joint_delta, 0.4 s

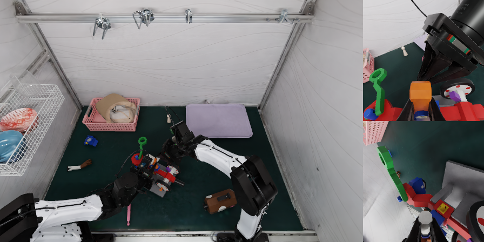R joints 41 101 72 -23 -29 69, 310 29 146, 13 71 -69, -35 -62 -71, 14. L joints -55 72 23 33 -29 4, 264 58 164, 86 -43 -27, -48 -86 -17, 18. Camera -125 -61 900, 65 -1 -76, -1 -100 0

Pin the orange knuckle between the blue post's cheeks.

R502507506487475494486 L500499500500501500482
